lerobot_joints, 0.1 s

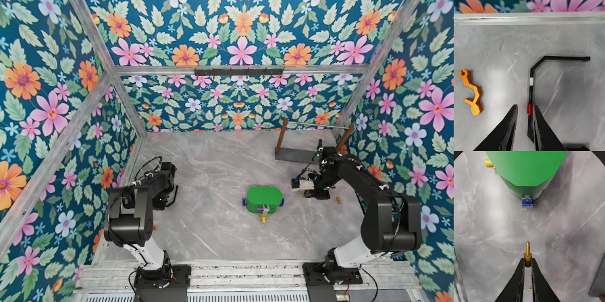R joints -1 89 64 -63 -16 -89, 273 -266 104, 2 26 -97, 100 -3 1, 11. L joints 1 97 52 -44 -30 -86, 274 394 41, 1 51 -86, 100 -5 -1, 24. Camera -114 71 888, 63 0 -78, -2 -100 -1
{"right_j1.pos": -1.3, "right_j2.pos": 89.4, "right_j3.pos": 64.2, "right_j4.pos": -63.1, "right_j5.pos": -15.9, "right_j6.pos": -89.3, "right_grip.pos": 12, "left_j1.pos": 1.1, "left_j2.pos": 97.3, "left_j3.pos": 52.4, "left_j4.pos": -43.7, "left_j5.pos": -30.1, "left_j6.pos": -86.4, "left_grip.pos": 25}

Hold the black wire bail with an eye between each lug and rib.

{"right_j1.pos": -1.3, "right_j2.pos": 89.4, "right_j3.pos": 64.2, "right_j4.pos": -63.1, "right_j5.pos": -15.9, "right_j6.pos": -89.3, "right_grip.pos": 0, "left_j1.pos": 2.3, "left_j2.pos": 98.5, "left_j3.pos": 51.0, "left_j4.pos": -38.4, "left_j5.pos": -29.7, "left_j6.pos": -83.8, "left_grip.pos": 26}
